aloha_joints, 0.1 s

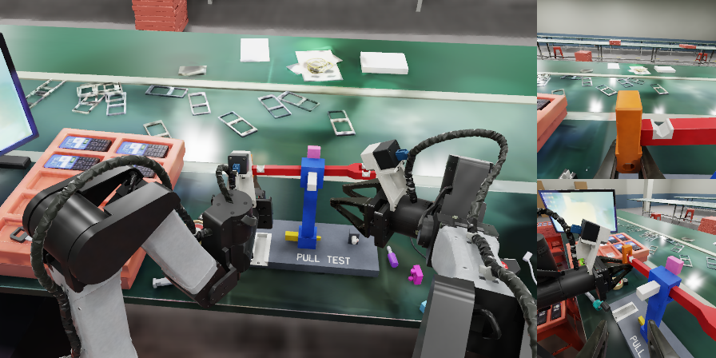R joints -14 64 36 -4 -71 -31, 290 -107 237, 49 86 -17, 87 -50 0, 37. L joints -34 95 25 69 -33 -4, 382 56 176, 100 -1 -2, 0 -100 5, 18. Camera -262 -45 730, 76 8 -64, 10 -99 0
[-0.593, 1.663, 0.435, 1.200, -0.582, -0.064, 0.19, -0.239, 1.125, 0.635, -0.072, -1.240, -0.541, 0.39]

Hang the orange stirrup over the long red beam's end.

[-0.602, 1.666, 0.442, 1.194, -0.591, -0.066, 0.00, -0.239, 1.125, 0.635, -0.072, -1.240, -0.541, 0.40]
